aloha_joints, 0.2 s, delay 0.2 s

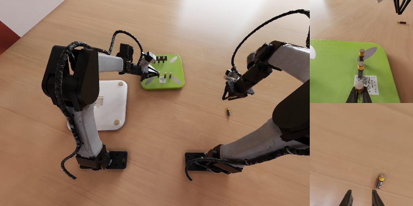R joints -23 109 80 -71 -1 -23, 285 -347 70, -15 9 -98, -1 -100 -9, 27. L joints -10 129 80 -10 66 53, 432 1 68, 5 -94 -34, -100 -8 6, 9. Camera 54 4 556, 38 1 -92, 2 -100 0
[-0.172, 2.245, 1.389, -0.171, 1.159, 0.923, 0.10, -0.407, 1.908, 1.399, -1.238, -0.020, -0.401, 0.29]

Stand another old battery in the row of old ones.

[-0.178, 2.239, 1.392, -0.138, 1.197, 0.926, 0.00, -0.505, 1.952, 1.354, -1.259, 0.105, -0.356, 0.30]
